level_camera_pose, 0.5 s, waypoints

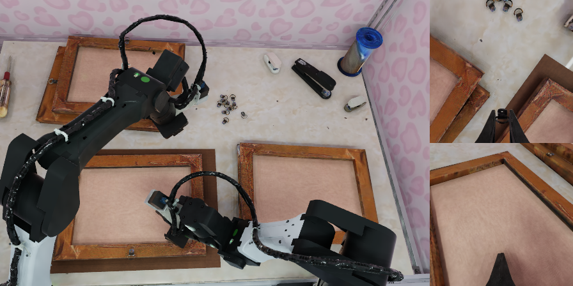R -57 825 207, -72 58 38, 46 -2 89, 0. L -35 761 419, 22 95 23, 58 7 -81, 17. Camera 863, 8 90 43, 100 -9 0
R486706302428558538546498589000 L491690355522595523558507419017

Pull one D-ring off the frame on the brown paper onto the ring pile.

R490712299430562537545498589000 L518699375527588540583501444000
